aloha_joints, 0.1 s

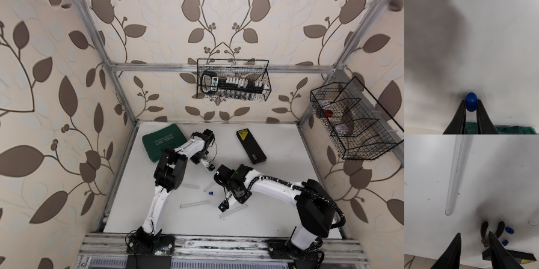R joints 51 102 69 -60 12 -81, 213 -88 72, 14 -15 -98, 73 68 0, 36. L joints -27 136 108 -59 -12 105, 436 126 16, 16 18 -97, -74 68 0, 14. Camera -98 69 918, 63 3 -78, 2 -100 -1
[-0.479, 2.379, 1.885, -1.033, -0.218, 1.838, 0.15, 0.898, 1.778, 1.208, -1.048, 0.203, -1.411, 0.39]

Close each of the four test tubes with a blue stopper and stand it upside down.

[-0.480, 2.355, 1.942, -1.110, -0.216, 1.832, 0.00, 0.893, 1.765, 1.205, -1.049, 0.190, -1.279, 0.39]
